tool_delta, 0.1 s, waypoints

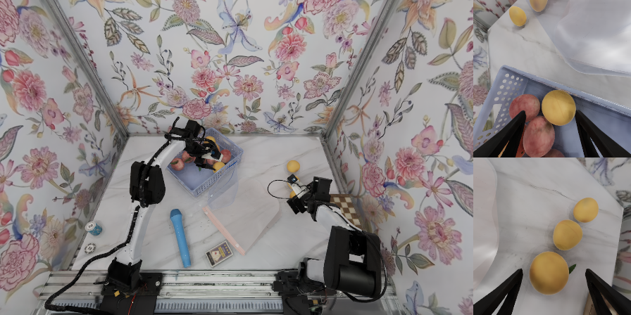R 272 817 467, -10 74 67, 80 -34 50, 92. L -94 793 631, 68 73 2, -36 36 -86, 73. Camera 880, 0 77 64, 100 0 0

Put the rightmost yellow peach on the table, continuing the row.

R530519434500494510499 L477511541494499495499
